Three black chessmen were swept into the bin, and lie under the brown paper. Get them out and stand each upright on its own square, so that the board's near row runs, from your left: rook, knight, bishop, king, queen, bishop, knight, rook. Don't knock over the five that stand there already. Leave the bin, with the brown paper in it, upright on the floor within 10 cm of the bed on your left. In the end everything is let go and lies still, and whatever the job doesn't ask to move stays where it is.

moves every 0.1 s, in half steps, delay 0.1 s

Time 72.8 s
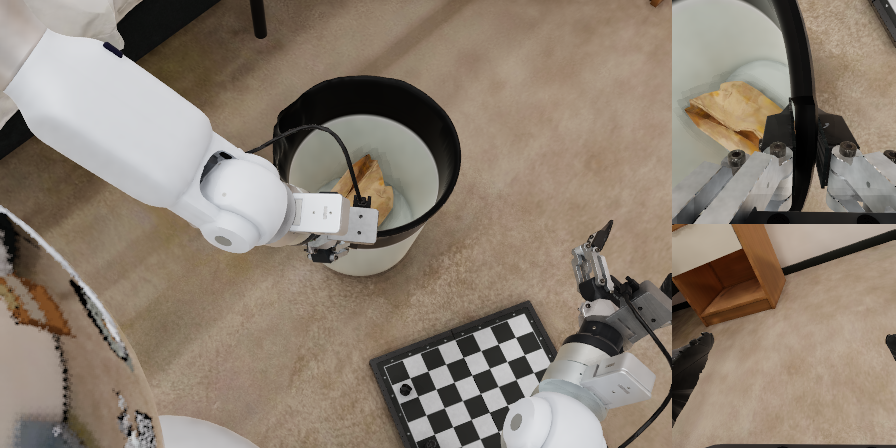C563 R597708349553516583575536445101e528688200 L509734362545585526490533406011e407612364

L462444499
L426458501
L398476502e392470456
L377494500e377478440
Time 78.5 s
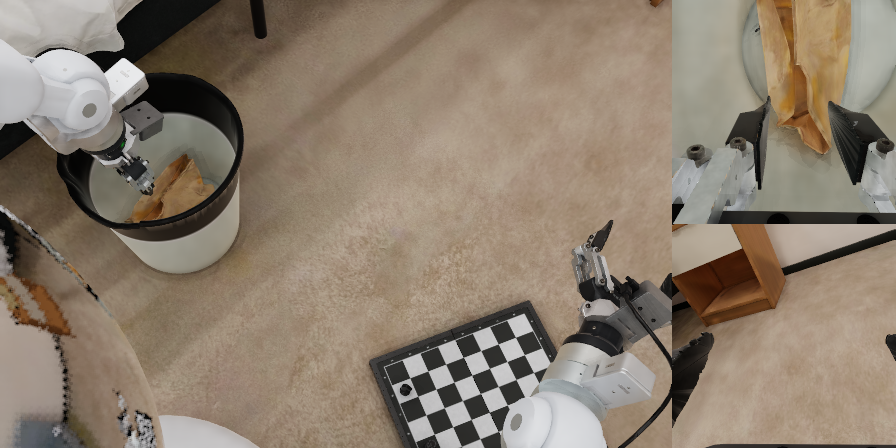C563 R597708349553516583575536445101e528688200 L423754394504599511576504436037e375607349

L480536497492496514500
L490516499496498507500
L494506497
L496502499
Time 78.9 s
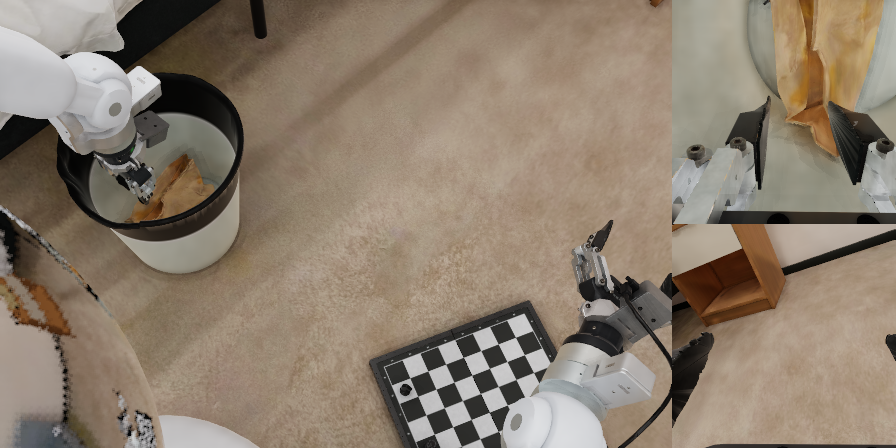C563 R597708349553516583575536445101e528688200 L420760393496600505578507438037e384610355

L497502497
L497502497
L499502496
hold
hold
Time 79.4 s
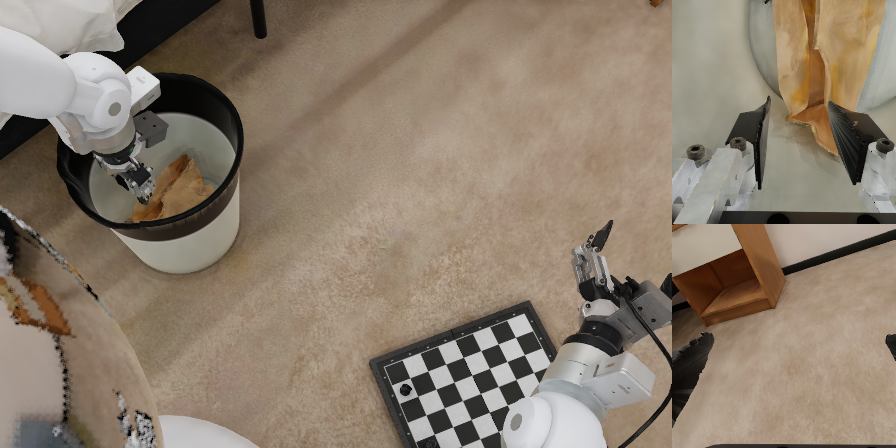C563 R597708349553516583575536445101e528688200 L419760393496600505578507438037e384610356

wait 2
L499514501496502504500
L494528503490504507500
L493540507493504507500
L489546509497500506500
L490544504e547518518
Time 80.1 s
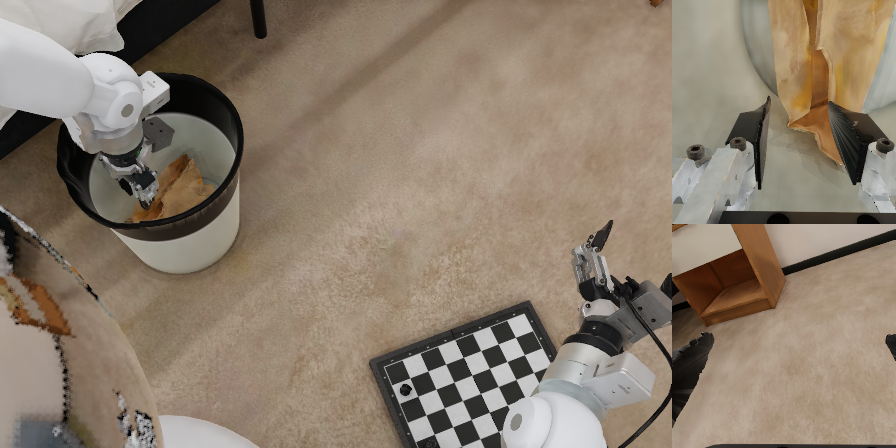C563 R597708349553516583575536445101e528688200 L419766393492600500577506436037e391613359

L492536503e541514515
L490530504
L494528506
L494526503
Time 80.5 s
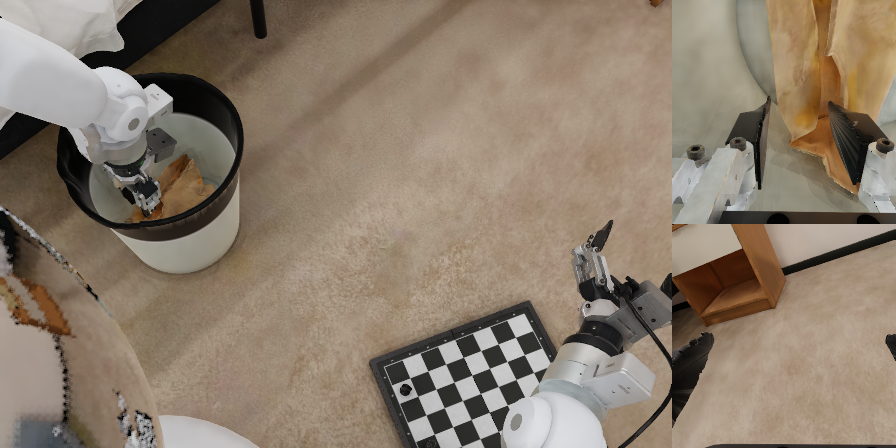C563 R597708349553516583575536445101e528688200 L418773393491600500577507436037e398617361

L496522501
L499512504500500500463e520504505
L501504504500500500463e514498505
L500498508501502499472
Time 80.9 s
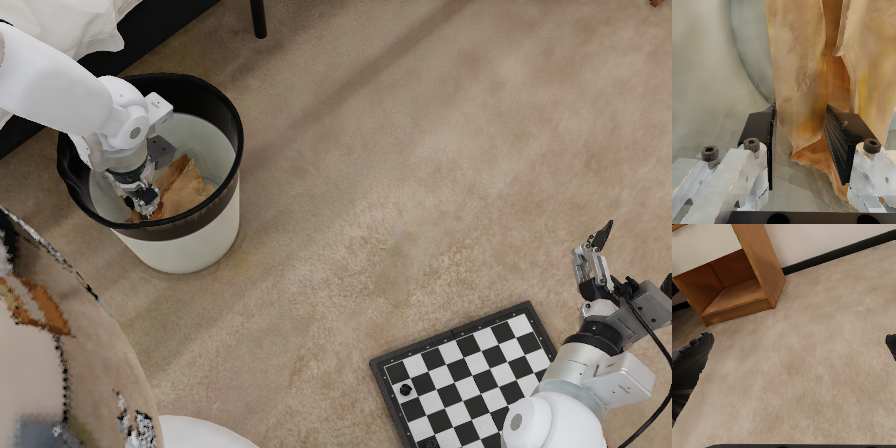C563 R597708349553516583575536445101e528688200 L417777393491600499577506436027e401619362

L502498507501500499475
L500498506503500500476
L500498506503500500476
L504500501
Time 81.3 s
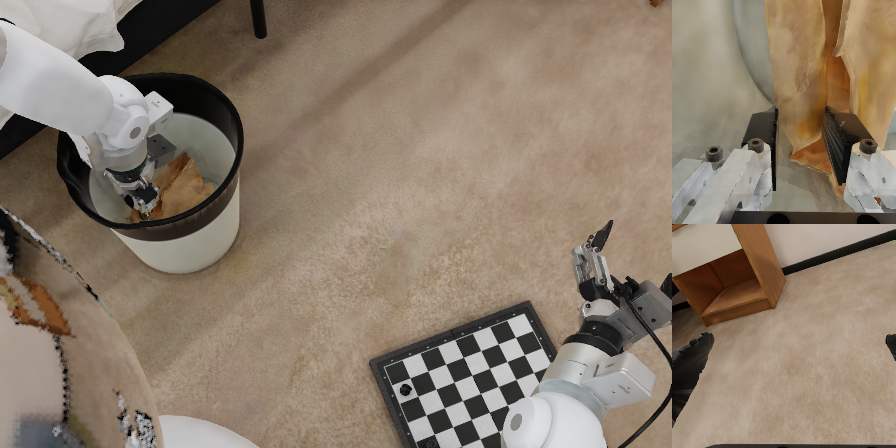C563 R597708349553516583575536445101e528688200 L417777394491600500577507436025e402619362

hold
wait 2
L503488500497508497490
L507476498494516497490
L511444497490534493490
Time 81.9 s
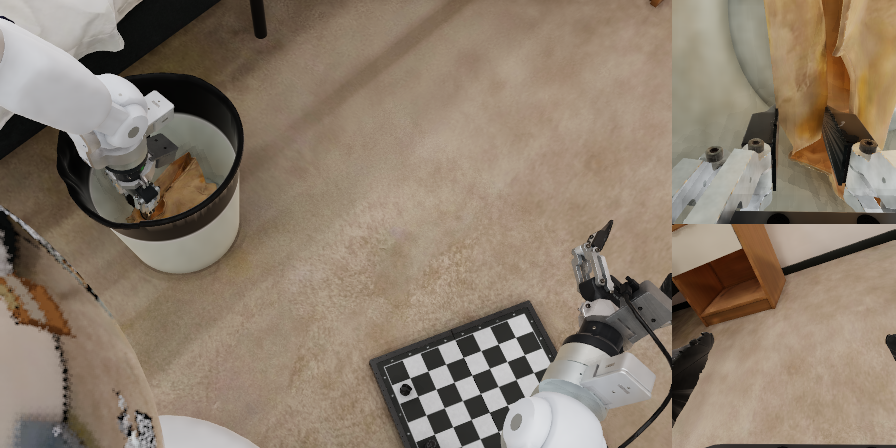C563 R597708349553516583575536445101e528688200 L418775393492600499574505433025e400617362

L521420495489550489490
L523396500490556487490
L527386498490558487490e456420482
L527376498490560493490e460420481
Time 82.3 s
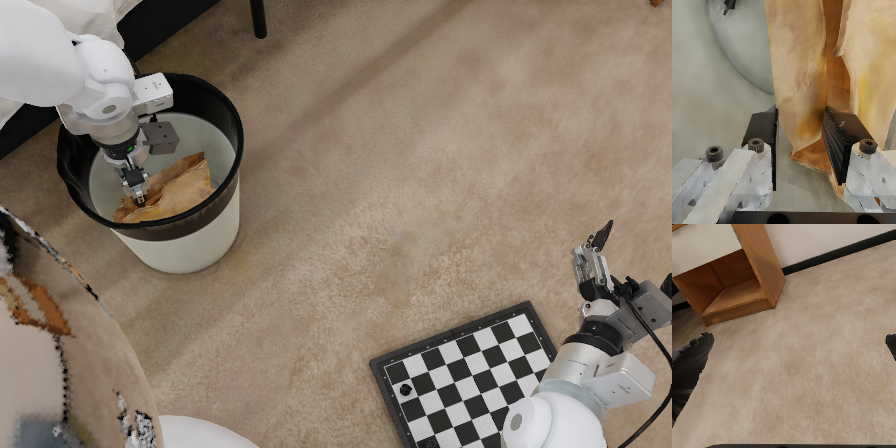C563 R597708349553516583575536445101e528688200 L420759391497600492544495410025e394606360

L523368502493560499490
L524360504489560506490
L523356505483562512490
L521354510480560514490
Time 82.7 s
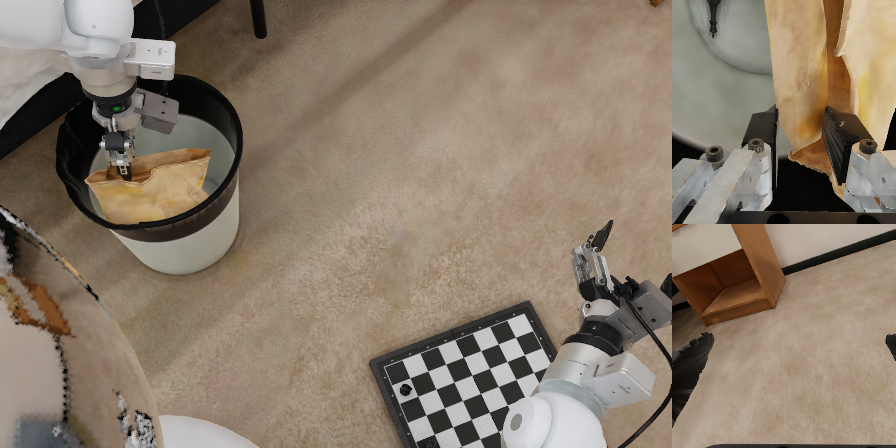C563 R597708349553516583575536445101e528688200 L422734389489598484501484401025e389591357

L514352511479556516490
L524368498482550510490
L537384488486546503490
L567428454490540493490
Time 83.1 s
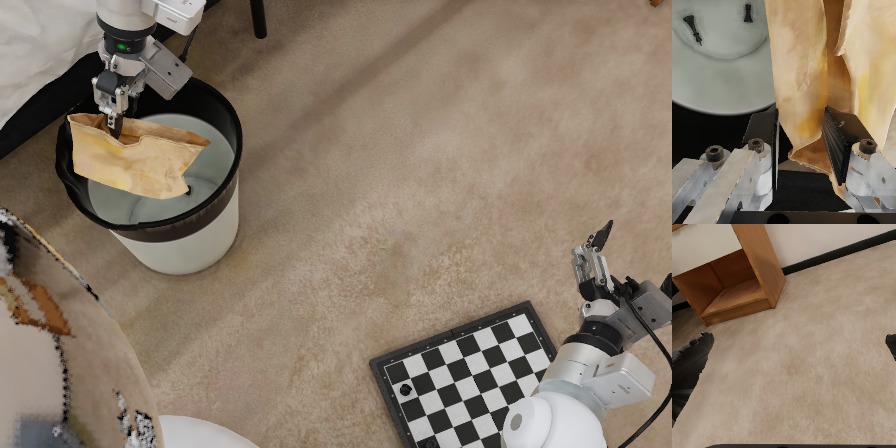C563 R597708349553516583575536445101e528688200 L426707388474594477466468412025e399576357

L594462432494536489490
L608488409496532485490
L613496409495528482490
L612504405497526480490
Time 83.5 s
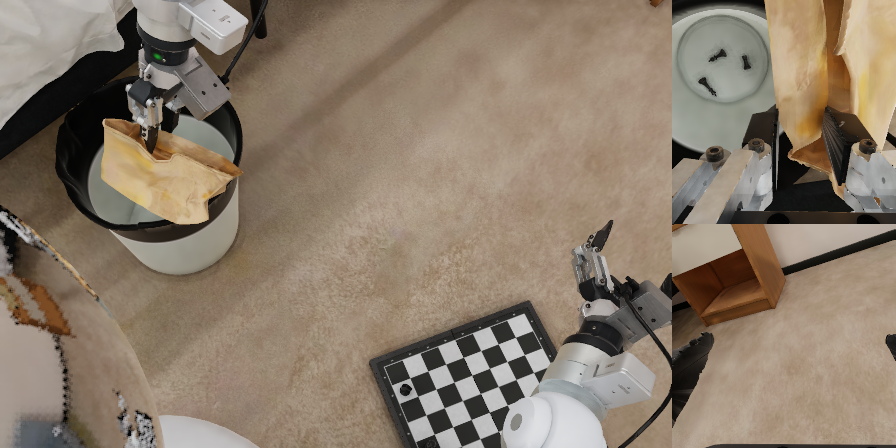C563 R597708349553516583575536445101e528688200 L444700375476595479443469424025e403569355

L612510408501526479490
L602534407504530479490
L595554411505534480490
L574588424510538479490
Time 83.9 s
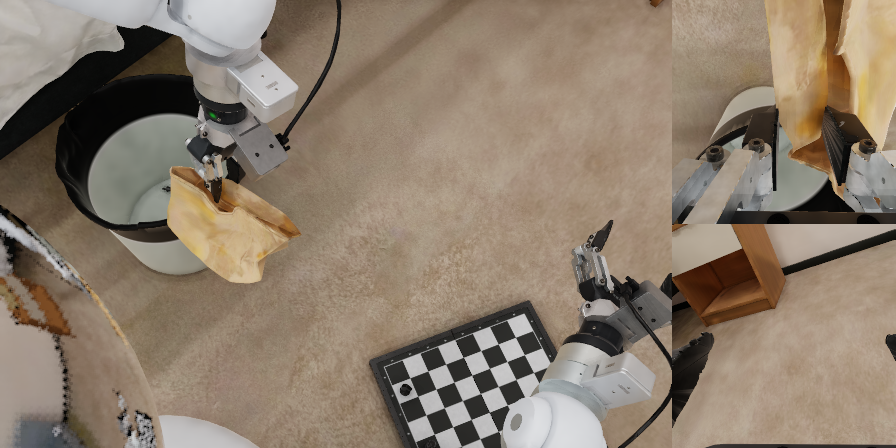C563 R597708349553516583575536445101e528688200 L466704359488598485426481435025e408570357

L557612438515542479490e551560533
L528632449518538481490e550576535
L515640459518536481490
L501644467518532487490
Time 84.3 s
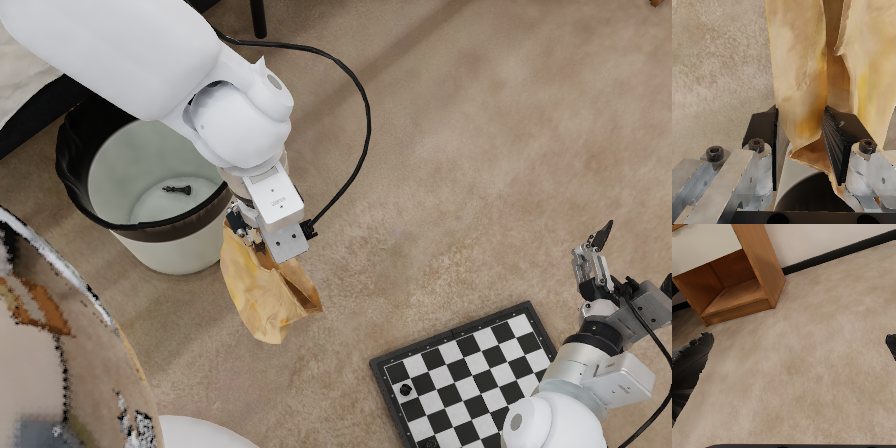C563 R597708349553516583575536445101e528688200 L479726351504600501410504457025e419581362

L497646472518530490490
L497648475515526493490
L495648479511522497490
L496632485506518500490
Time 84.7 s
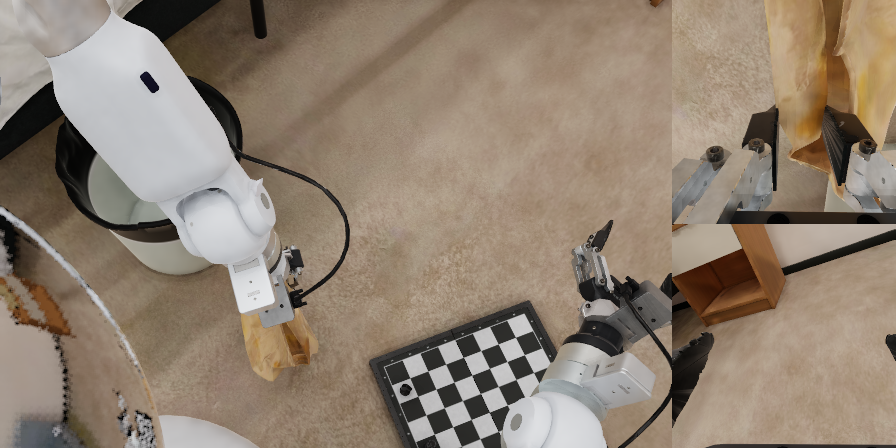C563 R597708349553516583575536445101e528688200 L480753348514598513404517478025e432600366

L497614489500514500490
L500584494497508500490
L499564499
L501542501
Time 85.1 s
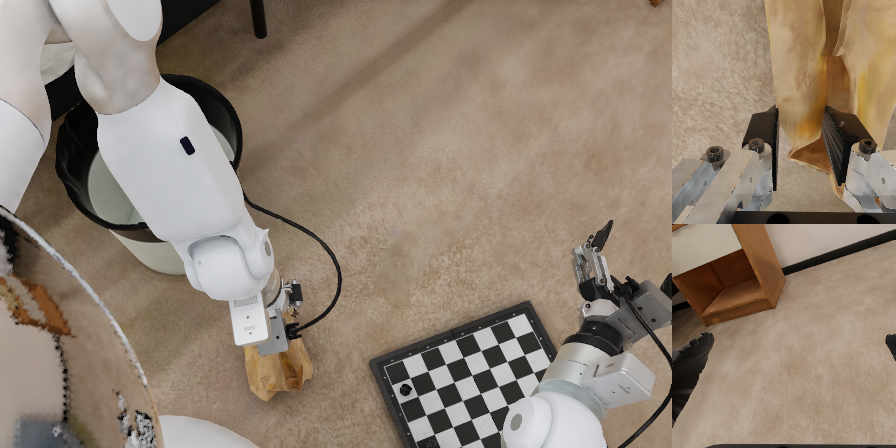C563 R597708349553516583575536445101e528688200 L480773346515598512402517486025e441616365

L503530500
L508514500499500499519
L514504500499500499519
L513500501501500499516
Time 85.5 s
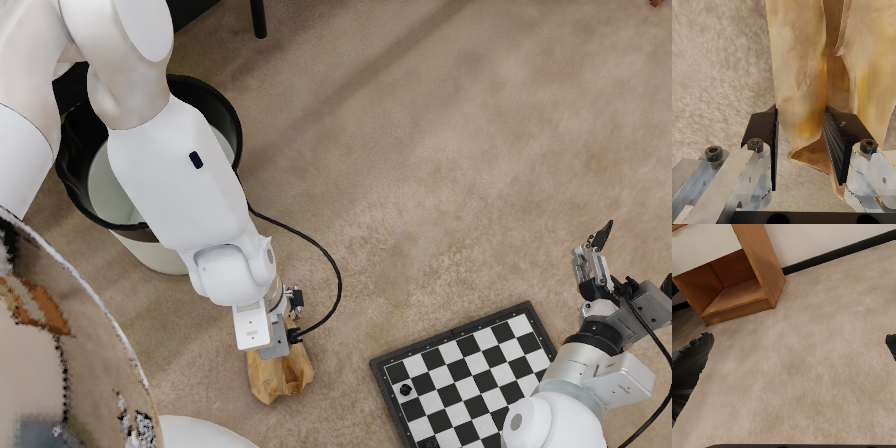C563 R597708349553516583575536445101e528688200 L480778346515598511402517486031e442621364

L507500501501500499506
L500484497
L497470494
L493448493
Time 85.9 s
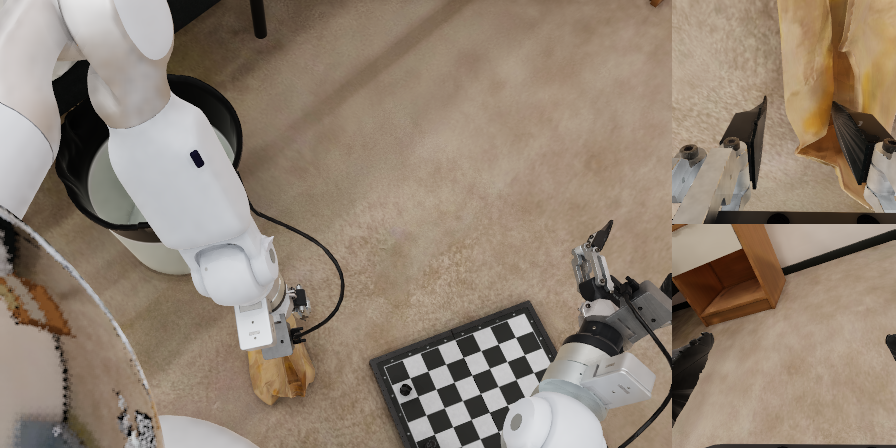C563 R597708349553516583575536445101e528688200 L481776346516598511403518486042e442619364

L489434495
L493444496
L497462497
L497482500
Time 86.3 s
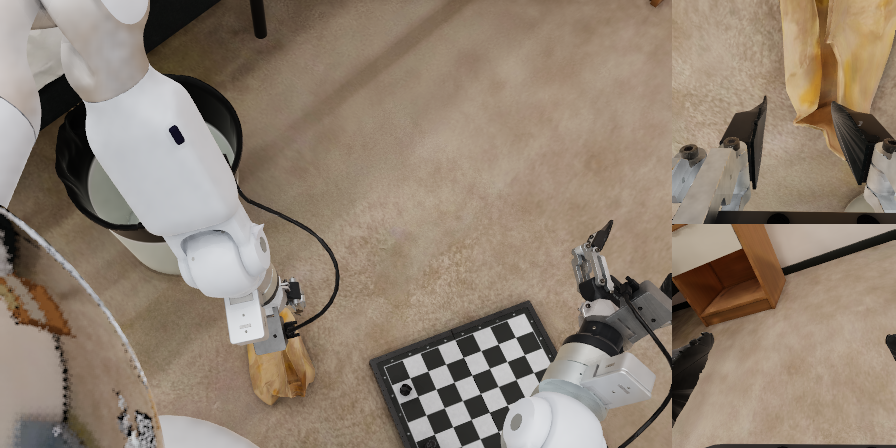C563 R597708349553516583575536445101e528688200 L480766345516598511403518486042e438611366

L499494501
hold
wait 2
L499486501497494503500
L497472503494486506500
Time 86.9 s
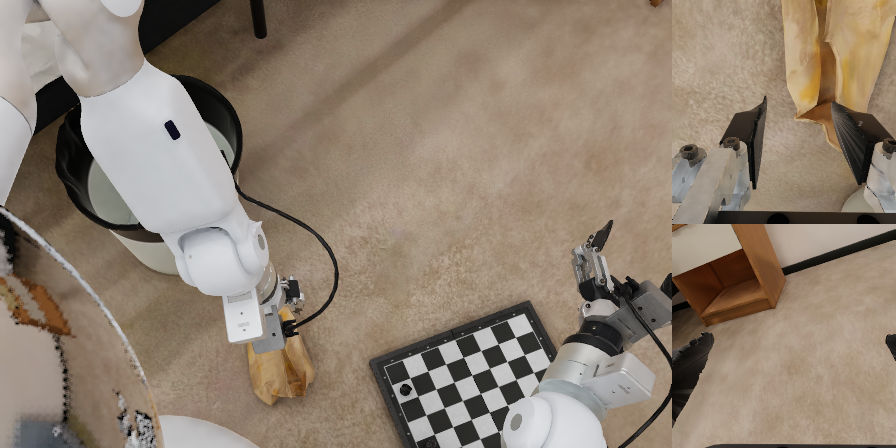C563 R597708349553516583575536445101e528688200 L479765345515598511403517485042e437608366

L495430511486482512505
L492398517479484516505
L492370537478486514510
L485362544475488515507
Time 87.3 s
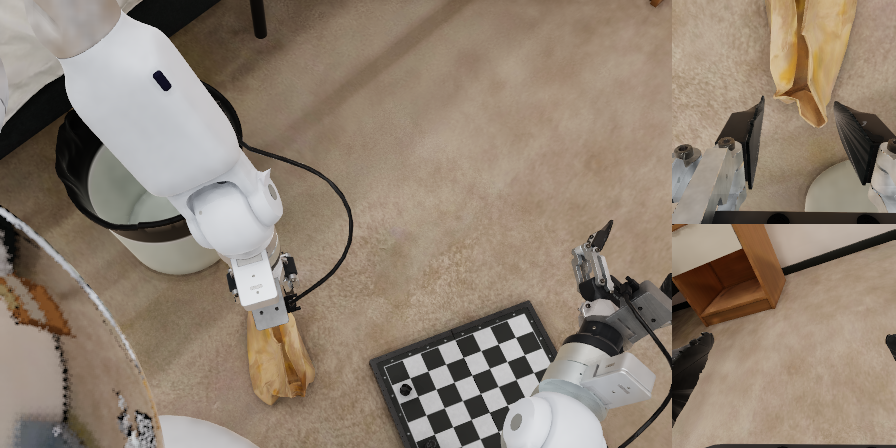C563 R597708349553516583575536445101e528688200 L475750345503600499404503473046e431597366

L478360551476490513511
L475362560479492510508e409432476
L463374570482494507512e403454473
L456386580486494506509
